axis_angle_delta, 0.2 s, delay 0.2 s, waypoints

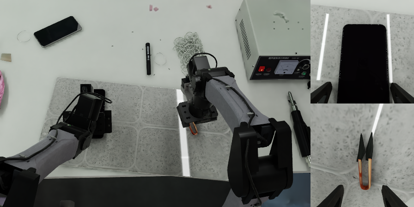R 327 -180 50, -3 1 -100, 23 -97 -1, 58. L 352 142 28, 58 2 -82, 2 -100 -2, 92. Camera -2 2 856, 44 -7 -90, -3 -100 6

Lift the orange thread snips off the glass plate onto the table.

right position: 1.5 0.0 -2.5; rotation: 0.14 -0.99 0.01 2.8; gripper: 5.8
left position: 1.8 -0.5 -1.2; rotation: -0.31 -0.67 -0.67 1.9
